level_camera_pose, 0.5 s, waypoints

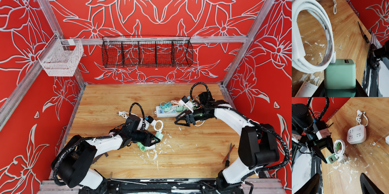R 164 701 431, -90 44 -2, 27 59 76, 69. L 47 777 357, 85 52 9, 44 -60 -67, 41. Camera 880, -1 76 65, 100 1 0
R541675358410544498527559576069 L512694339585552509544440433041

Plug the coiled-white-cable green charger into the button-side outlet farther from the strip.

R531672347410540484492522597070 L512681343598521505509479403000
